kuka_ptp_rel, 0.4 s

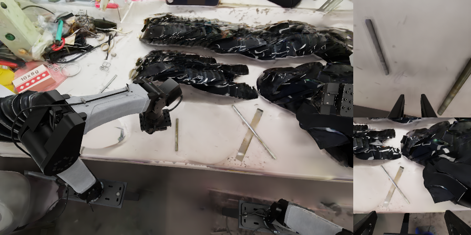R joints -12 76 97 -83 -7 -12, 279 -338 313, 48 2 -88, 4 -100 0, 95. L joints -36 102 66 -56 1 -55, 244 122 45, -3 1 -100, 32 -95 -2, 24. Camera -1 3 733, 40 7 -91, 15 -99 -1

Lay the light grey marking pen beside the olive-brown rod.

R: GRIP(94.6)
L: PTP_REL {A1 5.68, A2 -0.26, A3 -1.35, A4 1.01, A5 0.18, A6 1.70}
L: GRIP(24.4)
